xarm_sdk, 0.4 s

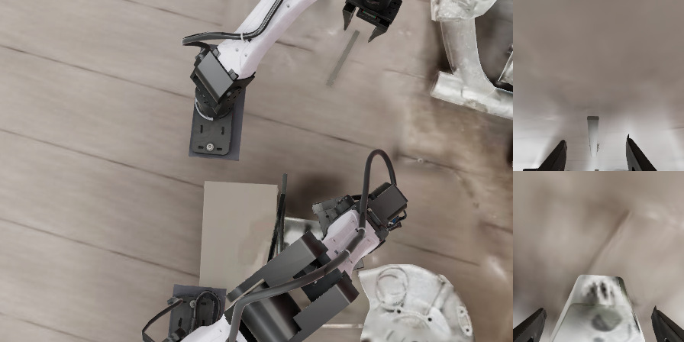R 248 2 32, -3 -1 -100, 34 -94 0, 92. L 278 439 39, -14 -30 -94, 93 -37 -1, 51. Camera 105 -73 1089, -2 18 -98, 100 9 0
right.set_servo_cartesian([247.9, 1.7, 32.0, 179.9, 2.0, 20.1])
right.set_gripper_position(850)
left.set_servo_cartesian([277.7, 438.9, 39.1, -179.1, 19.1, 68.3])
left.set_gripper_position(471)

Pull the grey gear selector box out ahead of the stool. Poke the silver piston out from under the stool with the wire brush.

right.set_servo_cartesian([252.6, 3.1, 28.2, 179.7, 0.5, 19.9])
left.set_servo_cartesian([276.0, 440.5, 30.2, -179.1, 19.1, 68.3])
left.set_gripper_position(464)
